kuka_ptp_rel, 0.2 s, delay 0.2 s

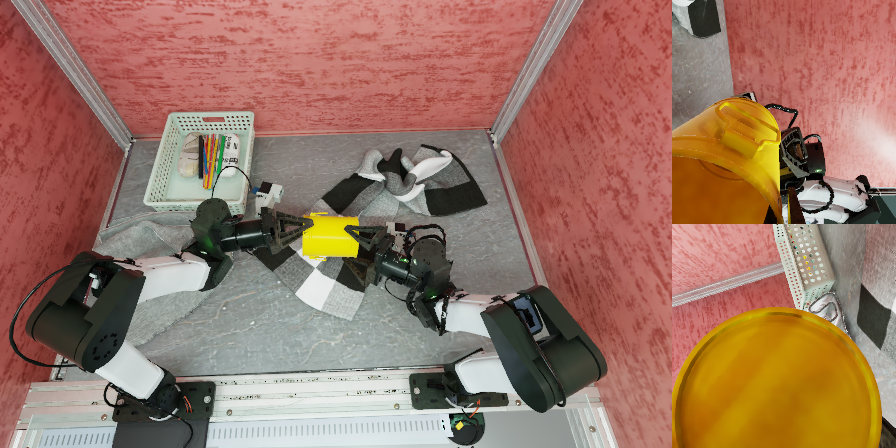R joints 23 81 14 59 -34 100, 279 -86 159, 54 84 -11, -27 4 -96, 94. L joints -27 97 39 55 54 -84, 302 0 207, 15 -99 -3, -6 -4 100, 5. Camera -83 -43 868, 51 -2 -86, -4 -100 0

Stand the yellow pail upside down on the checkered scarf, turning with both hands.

R: PTP_REL {A1 -0.62, A2 2.22, A3 0.89, A4 1.29, A5 -0.65, A6 -0.09}
R: GRIP(93.2)
L: PTP_REL {A1 0.01, A2 0.03, A3 0.05, A4 -0.06, A5 0.21, A6 0.00}
L: GRIP(0.0)
